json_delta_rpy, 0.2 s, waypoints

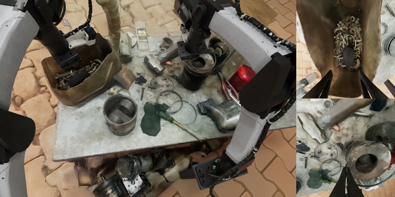R 428 -292 162, 17 -20 -97, -10 -98 19, 5. L 470 147 183, 23 -15 -96, -91 -39 -16, 61. Camera 53 46 623, 43 -24 -87, -27 -96 13

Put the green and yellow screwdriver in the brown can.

{"right": {"position": {"x": 0.2, "y": -0.7, "z": -0.6}, "rotation": {"roll": 0.5, "pitch": -0.6, "yaw": 0.3}, "grip": 0.00}, "left": {"position": {"x": -25.2, "y": -27.3, "z": 20.1}, "rotation": {"roll": 0.4, "pitch": -0.2, "yaw": -4.1}, "grip": 0.61}}
